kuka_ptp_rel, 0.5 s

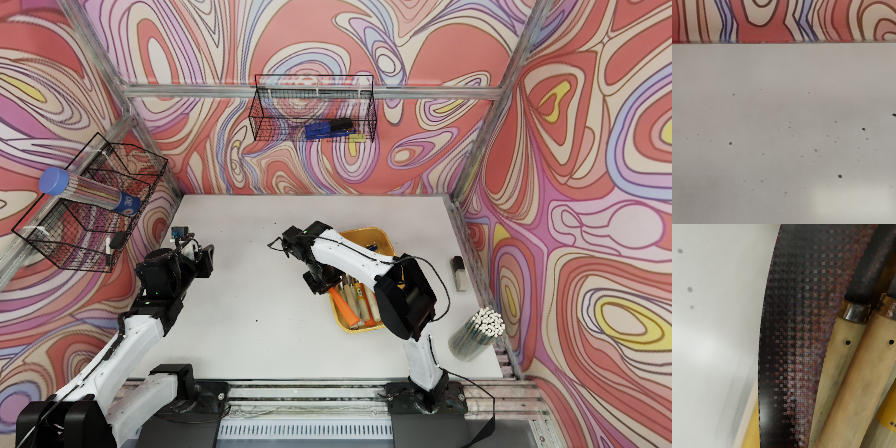R joints 47 115 97 -78 9 15, 261 -57 118, 5 -19 -98, 53 -83 18, 17. L joints 1 54 27 7 1 1, 336 305 200, 93 -2 -36, -1 -100 0, 50. Camera -139 -72 883, 64 0 -77, 0 -100 0

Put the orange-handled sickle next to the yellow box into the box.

R: PTP_REL {A1 -12.36, A2 -6.08, A3 -7.90, A4 4.27, A5 -1.99, A6 -11.42}
R: GRIP(0.0)
L: GRIP(50.8)
